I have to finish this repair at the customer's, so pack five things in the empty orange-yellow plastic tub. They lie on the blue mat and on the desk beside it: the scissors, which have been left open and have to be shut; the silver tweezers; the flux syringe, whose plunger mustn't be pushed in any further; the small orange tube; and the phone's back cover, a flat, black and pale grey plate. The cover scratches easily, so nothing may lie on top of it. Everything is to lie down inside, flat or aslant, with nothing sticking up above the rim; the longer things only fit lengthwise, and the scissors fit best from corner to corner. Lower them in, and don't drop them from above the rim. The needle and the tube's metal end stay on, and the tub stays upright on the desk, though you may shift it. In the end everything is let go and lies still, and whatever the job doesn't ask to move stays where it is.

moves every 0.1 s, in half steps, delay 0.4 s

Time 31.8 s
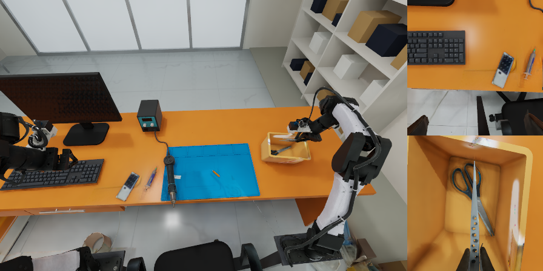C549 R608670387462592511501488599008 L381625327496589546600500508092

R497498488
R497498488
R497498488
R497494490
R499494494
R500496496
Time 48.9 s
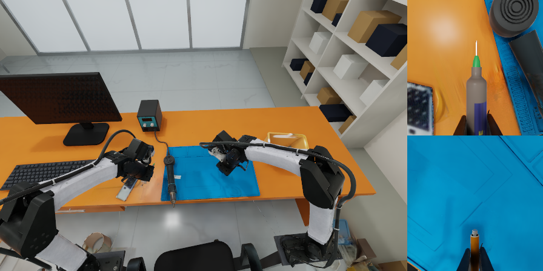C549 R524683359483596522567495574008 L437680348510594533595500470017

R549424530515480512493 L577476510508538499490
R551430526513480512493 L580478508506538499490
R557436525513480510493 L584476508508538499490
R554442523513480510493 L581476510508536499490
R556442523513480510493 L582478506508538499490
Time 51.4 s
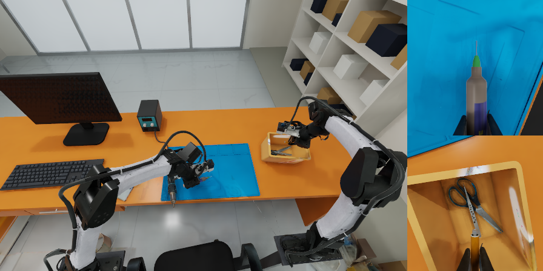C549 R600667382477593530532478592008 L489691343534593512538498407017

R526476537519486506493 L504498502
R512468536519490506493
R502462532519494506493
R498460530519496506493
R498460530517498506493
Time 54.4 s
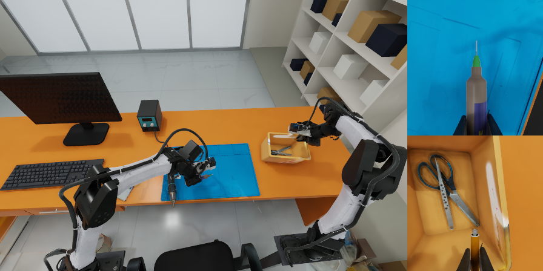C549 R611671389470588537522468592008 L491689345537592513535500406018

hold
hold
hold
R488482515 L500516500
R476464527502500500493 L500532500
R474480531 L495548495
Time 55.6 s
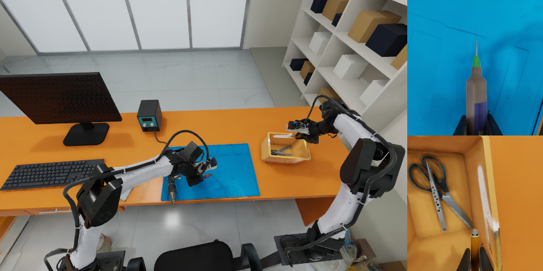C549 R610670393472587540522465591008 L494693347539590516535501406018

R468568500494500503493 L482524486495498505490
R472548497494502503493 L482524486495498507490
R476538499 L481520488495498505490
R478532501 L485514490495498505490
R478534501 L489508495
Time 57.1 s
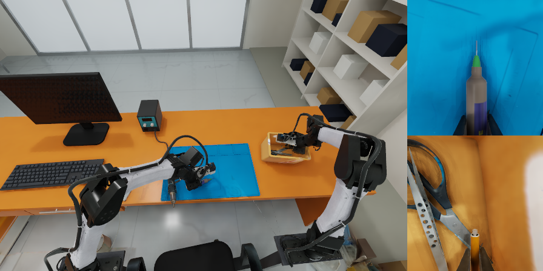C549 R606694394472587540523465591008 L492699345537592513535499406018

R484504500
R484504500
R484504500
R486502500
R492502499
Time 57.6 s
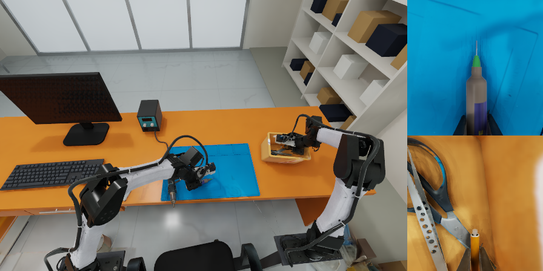C549 R605695395472587540523466591008 L492699345537592513535499406018

hold
hold
hold
hold
hold
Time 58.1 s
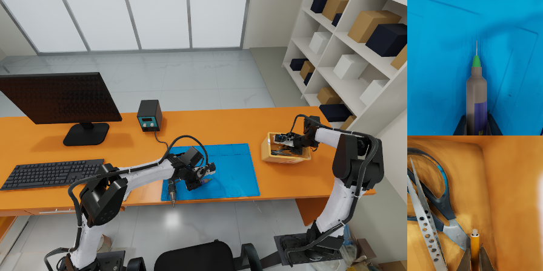C549 R603695395472588539523467591008 L492699345536592513535499406018

R500500500500498500514 L500498500500500500521
R500500500500498500512 L500498500500500500521
R500500500500498500509 L502498500502500498517
hold
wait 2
R503462504506498499500 L505468505504500497500
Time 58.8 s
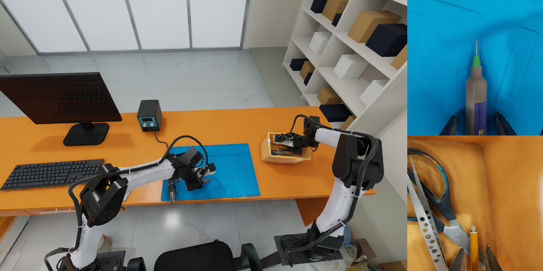C549 R603695395472588539523467591019 L491699345536592513535499406037

R509426509512498499500 L513436512507500491500
R515380510514500500500 L489402511507490493500
R520332515520500498500 L469370510505478495500
R519344527527500497500 L482374516509480491536
R521358525527500497500 L473392525512478487536
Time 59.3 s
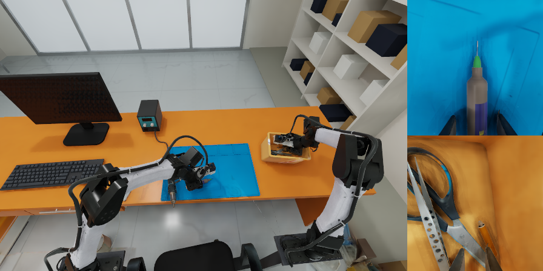C549 R603696393471588537523469592019 L491699345536592513535499406037

R521380509516500498500 L455418523509476491517
R522376503514500500500 L430432514504472497500
R521386513520502498500 L442448509502478498500
R494398503520498498500 L437456506502478498500
R466416484512496501500 L425464501500476500500
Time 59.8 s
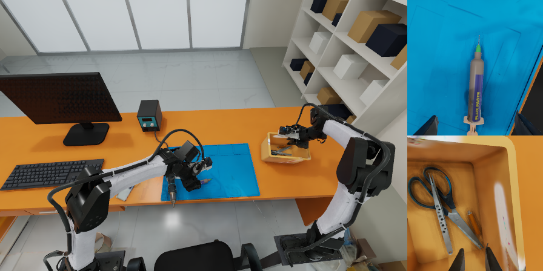C549 R603679392471588537522469592019 L487686343535592516543499410073

R454422478508494501500 L415464500500474500500
R436434476508492503525 L415460506502472498500
R427446475505490505525 L413466505504472499500
R429458471501492504512 L417472504504472499500
R426470463497492506500 L417476504504472499500
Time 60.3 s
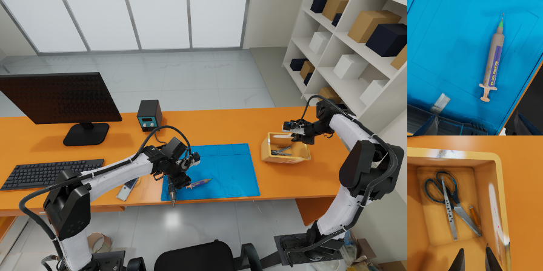C549 R601668388470589535520470593019 L472680343530593519556499417073

R423478458495492505500 L417476504504472499500
R426478459495494505500 L419476506504474497500
R426476461497494506500 L417476506506472497500
R426476461497494506500 L415478506506472497500
R430478463497494506500 L421480504506474499500
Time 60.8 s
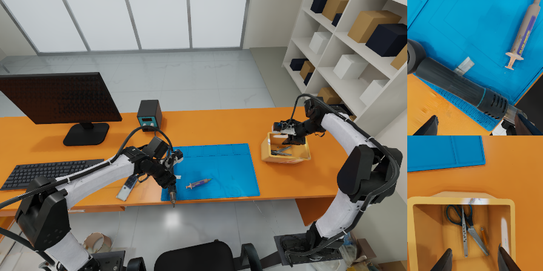C549 R586665383465589529511474596043 L456679342525594523569499427073

R428480463497494506500 L421484504506474499500
R426482463497494506500 L419488504504474499500
R432480465497496506500 L421490504504474499500
R429482467497496508500 L421500504506474499500
R430484465497496508500 L421508502506474499500
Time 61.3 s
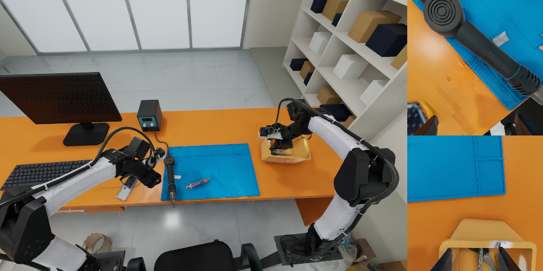C549 R570666377462590520503479598043 L440678342521594527580500440073

R431486467497494508500 L426512499504476499500
R427490469497494508500 L430520499504474499500
R425494469497494508500 L432526500504474499500
R429498471495494507500 L436528498504474500500
R429508469493494507500 L440530499504480500500
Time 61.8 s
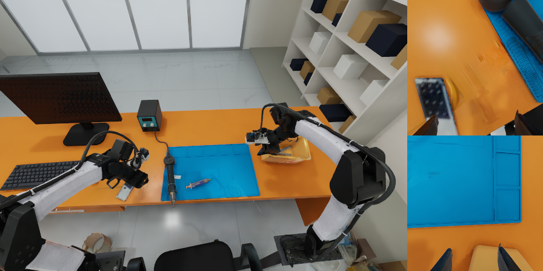C549 R556667371459590513496484599043 L426681342516594530588500453073

R425516471491494507500 L443532501504484500500
R429520471489494505500 L450530500502488500500
R427522469487494504500 L468520498500494500500
R425518473491494505500 L484510498
R426512477493494507500 L492504499
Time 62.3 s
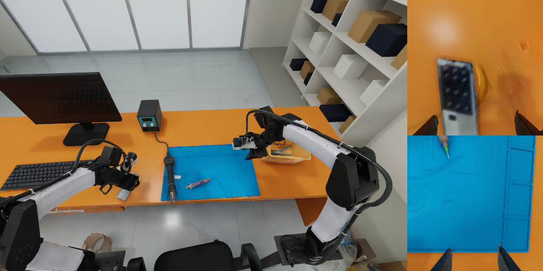C549 R540668364456590508487485598043 L412690342511594533595500468073

R424508479493494507500 L494502499
R420506480493494509500 L494502499
R419500486495494509500 L494502499
R417498484495494509500 L496502500
R415498484495494509500
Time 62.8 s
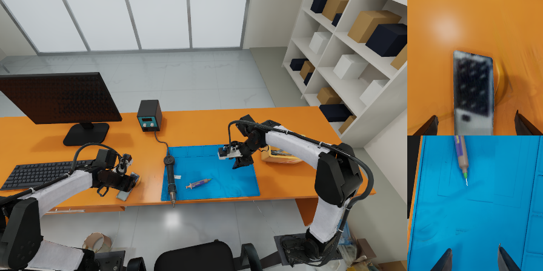C549 R527676356457590496479494598043 L409692342510594534596500471073

R419498484495494509500
R417504484495494509500
R421504486495494509500
R427504487495494509500
R442496493497496508500
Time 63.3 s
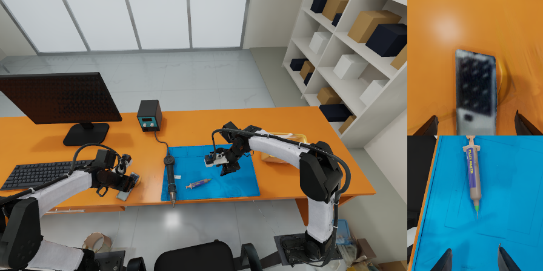C549 R514681351457590489473499596043 L408693342509594534596501471073

R460498499499498508500
R469502504499500508500
R475506505499502508500
R477508503499502508500
R482504500499500506500
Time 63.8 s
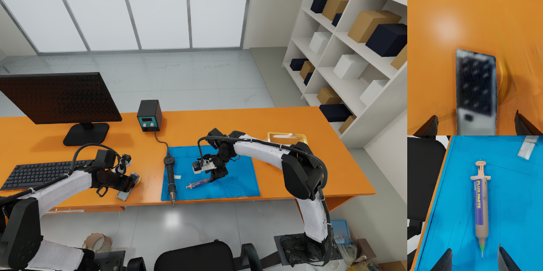C549 R502686347458589483467503594043 L408693342509594534596501471073

R486508496
R489514495
R489516495
R491512493
R495508491
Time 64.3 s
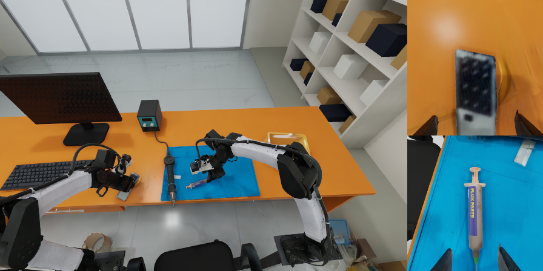C549 R499689348456588483466501594043 L408693342510594534596501471073

R495506493
R495502495
R495502495
R495502495
R495500495
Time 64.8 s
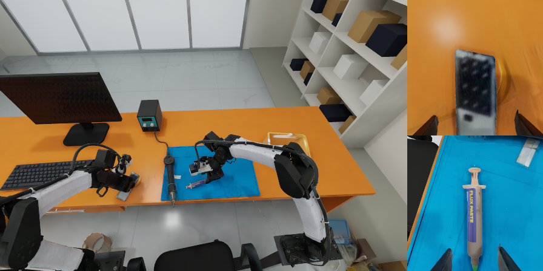C549 R498691348456588483466501594043 L408693342510594534596501471073

R497500496
R499500496
hold
hold
hold
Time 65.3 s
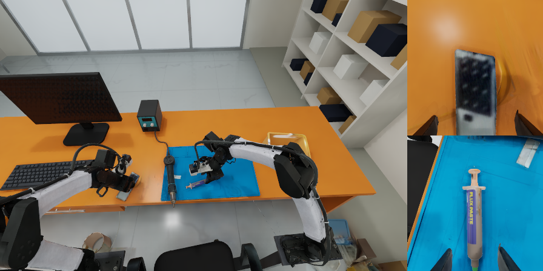C549 R498691347455588483466501594043 L408693342510594534596501471073

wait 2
R486502496498498500500 L500518500
R476502495 L500534500502498498500
R474500497 L499536496
R479496505 L499532490
R484496512503500506500 L499522496
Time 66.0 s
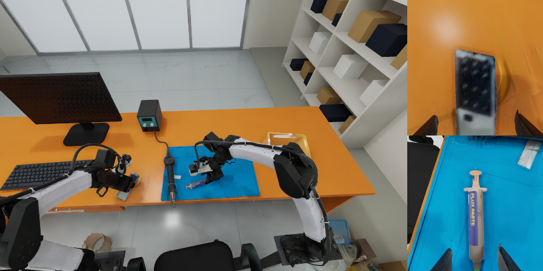C549 R498692347455587482466502594043 L408693342510593535596501471073

R486502514505500507500 L500520498
R491506511 L500518496
R497506508 L500514496
R502510502 L500508498
R502516502 L500506498
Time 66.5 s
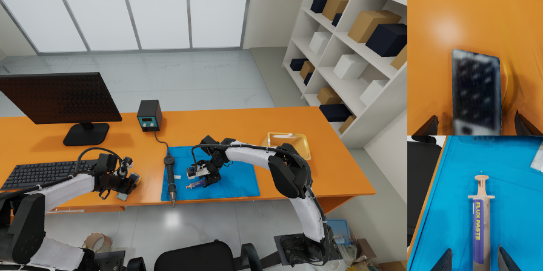C549 R495695345456587480465504594043 L408698342510593536596501471073

R504518502 L500504498
R504518500 L500504498
R504510500 L500504498
R502504502 L500504500
R504504502
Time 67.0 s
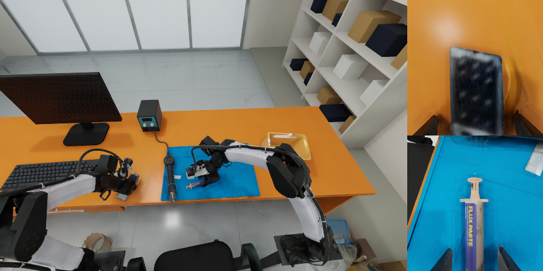C549 R494698346454587481465502594043 L408700342510593535596501471073

R504504502
R504504502
R502502502
R502502502
R502502502
R502502502
R502502502
R502502502500498498460 L500504498498500502460
R502502502500498498460 L500504498498500502460
R501502504500500498480 L500502496498500500460
R501502506502500498484 L500502496498500502460
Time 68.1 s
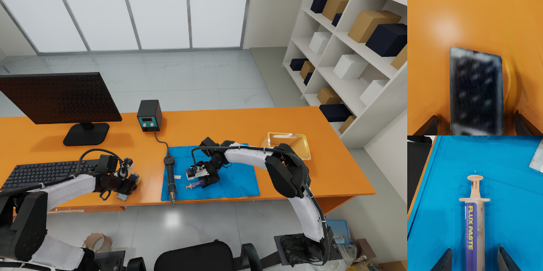C549 R494699346454587481465502594043 L408700342510593535596500471073

R501502506502500498483 L500502496498500502460
R501502504502500498483 L500502496498500502460
R501502504
R501502504
R501502504
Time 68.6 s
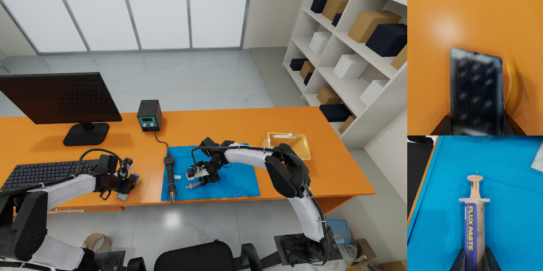C549 R494699346454587480465503594018 L408700342510593536596501471049

R501502504
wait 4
R491468507503500504490 L501468506502500500490
R484436512507500509490 L502436516508500499490
R502398516507504509490 L504390519510502499490
R518364518507508511490 L507350523512506499490
R535362524508512513490 L522338535518514498490
R547360542514514520490 L536354537520522498490
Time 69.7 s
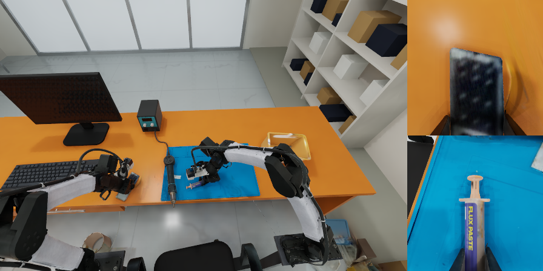C549 R495698346456588481465503594018 L408699340510594532596500472049

R555378543514514518490 L543382523514528500490
R569406529508512513490 L565412516512532499490
R576428517505510509490 L583428516514532500490
R575434515505510509490 L587444511510532499490
R574428519509510511490 L589458511508530499490
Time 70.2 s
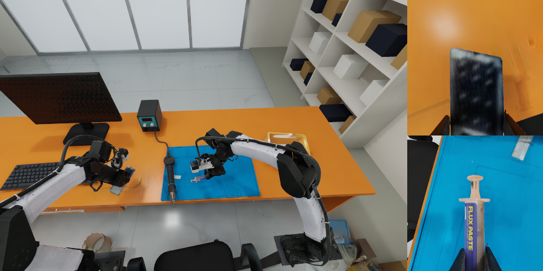C549 R503684351456589486471501596018 L410679341511595529595499468049

R574424521511510511490 L591470515508528499490
R568426518511510511490 L587476513508526499490
R570428519511510511490 L589474513508526499490
R572432517509510511490 L593472515508524497490
R568434516509508511490 L591470517510522497490
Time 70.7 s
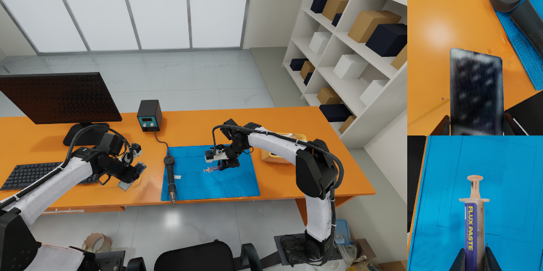C549 R517680357456589490479501598018 L423673342516595528588499452049

R568434516511508511490 L591472515508522497490
R570434517511508511490 L593472515508524497490
R567436514510508513490 L589472513508524497490
R568438516512510514490 L592474509508524497490
R569440515512508514490 L596474508508526497490
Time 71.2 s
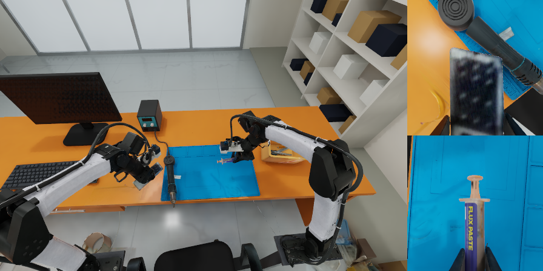C549 R534674364456590497488498599018 L441674343521595524578499437049

R565442510511508511490 L592474507508526497490
R565444512513508512490 L592474505506526497490
R565444516512508514490 L594474506507528495490
R561442516514508514490 L594474506507528495490
R562442518514508514490 L595484502507530495490
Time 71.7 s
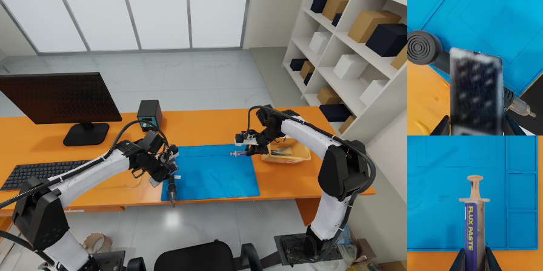C549 R548671370456590503496495600018 L457674345524595522569499428049

R562442522517506512490 L597492502507532495490
R558440523519506512490 L591494501506530497490
R559440529521508513490 L587506501506532497490
R561444532519508512490 L583518500507532495490
R557448531517508512490 L575522499507532495490
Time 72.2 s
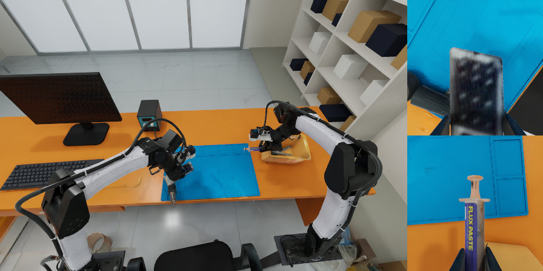C549 R566670375457590508505494600018 L474676346528594518557498418049

R558454533517508512490 L571526499507528495490
R559464531513508512490 L569526498507526493490
R557466529513508512490 L564522500509522493490
R559464531515508510490 L547504498507518495490
R560462534515508510490 L534486498507514495490
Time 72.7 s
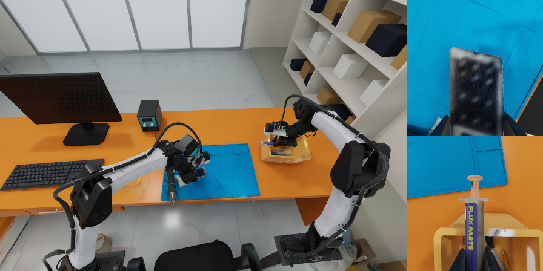C549 R582667381458589517513487598018 L486686347529595512545498411049

R556462533515508510490 L530470502509512493490
R553470531515506510490 L530466502509510493490
R545474526513504510490 L528468501509510493490
R537476523513504510490 L528468501507510493490
R528474520513504510490 L522474499507508495490
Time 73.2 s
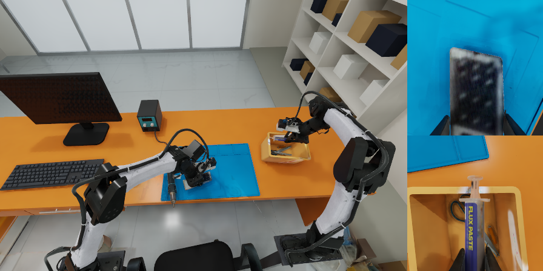C549 R597667387460589522521485597018 L490693346530595510540498408049

R510468513513502510490 L512482497504504497490
R497464512513500510490 L504492497
R491460509513498510490 L500492500
R491460509513500510490 L500492502
R491462509513500510490 L500492502
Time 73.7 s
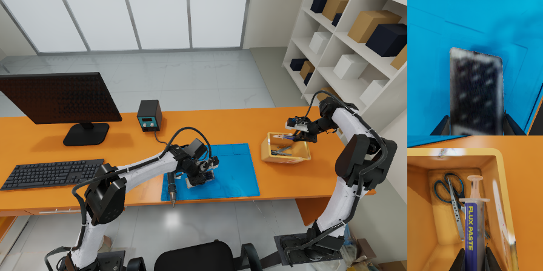C549 R607670390461589524525485596018 L494690347532594512536499407049

R491462509511500509490 L500492502
R493464507511500507490 L500492502
R495468505509500505490 L500492502
R498488502506500503490 L500492502
R498498500 L500492502
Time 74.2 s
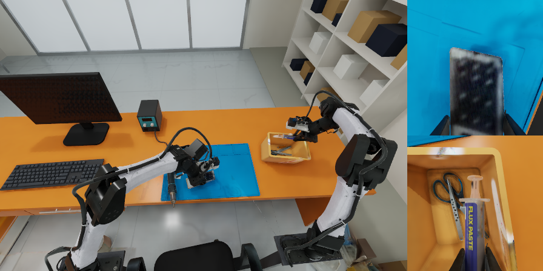C549 R606669391459588525524484596018 L494690346532594512536500407049

R500506498 L500492502
R499514490 L500494502
R498520486 L500494502
R498520486 L500494502
R498522486 L498498500
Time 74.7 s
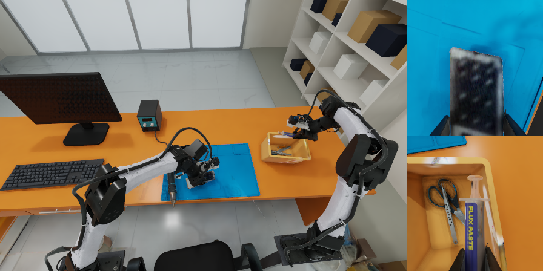C549 R606668393457586529525480595018 L494690346532594512536500407049

R498518486
R498512484
R498508486
R498508486 L498504500
R498508486 L498504500
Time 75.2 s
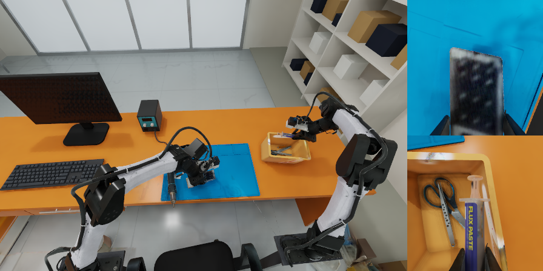C549 R606670393457585530525479595018 L494689347533594513536500407049

R498508486 L498504500
R499502490 L498504500
R499498494 L498504500
R500498496 L498504500
L498504500
R500504498 L498504500
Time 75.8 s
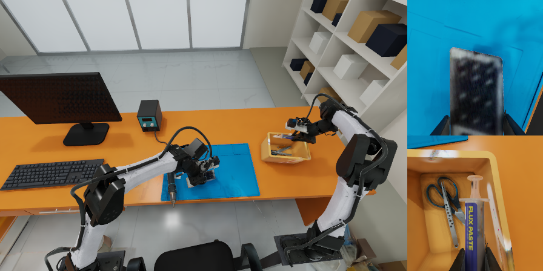C549 R606672392457586529525481595018 L494689347533593513536500407049

R500504498 L498504500
L498504500
L498504500
hold
hold
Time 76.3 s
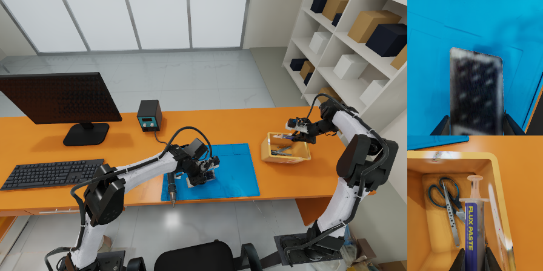C549 R605672391457586529525481595018 L494689347533593513536500407049

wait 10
R496494500500510500490 L498518498
R494490499500518500490 L498534498
R492494497498520502490 L498546498
R488502497496518501490 L498550498
R484520498494512503490 L496550498
R482532500494508503490 L495552495496502503490
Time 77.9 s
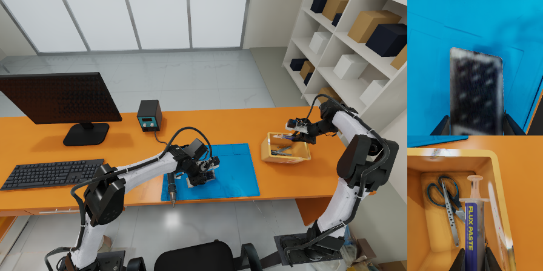C549 R606671391459586531527479594018 L494691347534593513536500407049

R480548502494506501490 L495546495493502505490
R477558503496504501490 L495538493493502505490
R474568501494502503490 L497532494496502503490
R474570499492502503490 L499528494
R480560498490502503490 L497526494496502503490
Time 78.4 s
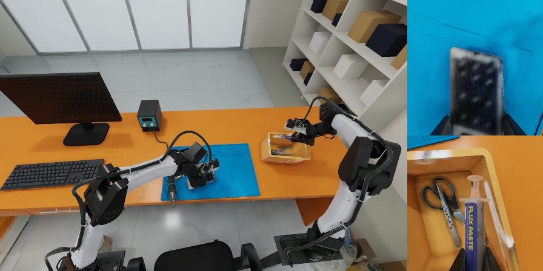C549 R605674392461585535534478591018 L495695347535593515536501407049

R480562498490502503490 L499524496
R482564500490502503490 L499522496
R480570496487502504490 L500516496
R483568494485502504490 L500506498
R485562494485502504490
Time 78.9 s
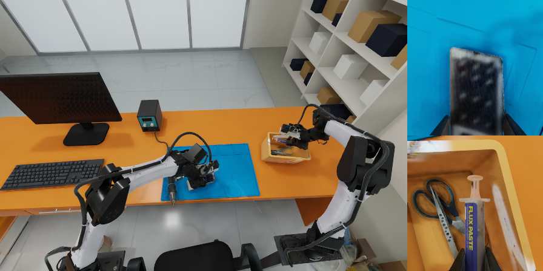C549 R602681393462585538533475591018 L494697347534593514536501407049

R484556496488502503490
R484554496488502503490
R485556494488502503490
R487554494488502503490
R487552492487502504490
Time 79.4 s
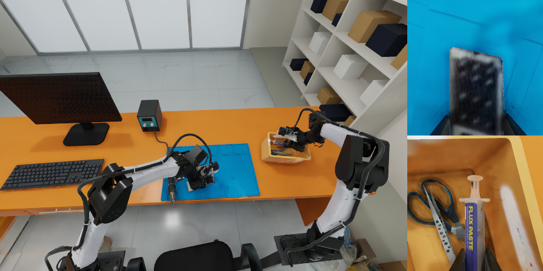C549 R601686393462585537534475591018 L494699346533594513535500406049

R487548492487502504490
R487544492487502504490
R487540492488500503490
R487538494490500503490
R489538495490500503490
